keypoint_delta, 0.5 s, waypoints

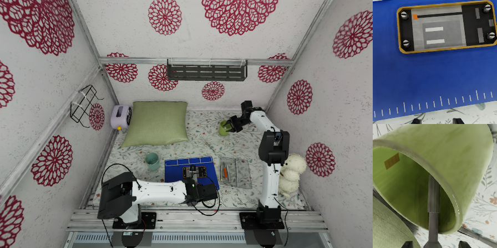R 274 768 640, -55 80 23, 43 51 -74, 37. L 38 790 266, 4 86 50, 100 -1 -6, 28. Camera 868, 1 75 66, 100 -2 0

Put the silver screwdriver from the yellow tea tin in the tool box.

R502501504520519480487481535 L500500500505500500496500500
